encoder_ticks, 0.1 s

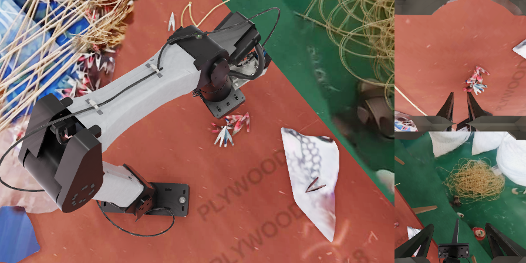R joints -14 76 99 -83 -7 -11, 276 -357 327, 51 -1 -86, -1 -100 0, 92. L joints -40 94 61 -60 0 13, 204 136 65, -4 3 -100, -80 -60 1, 25. Camera 2 -4 844, 17 23 -96, 5 -97 -23
1891,2916,3175,1106,1974,1919,92,1591,3122,2746,1371,2048,2196,25

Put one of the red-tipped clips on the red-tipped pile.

1891,2916,3175,1106,1974,1919,92,1519,3098,2704,1412,2050,2285,26
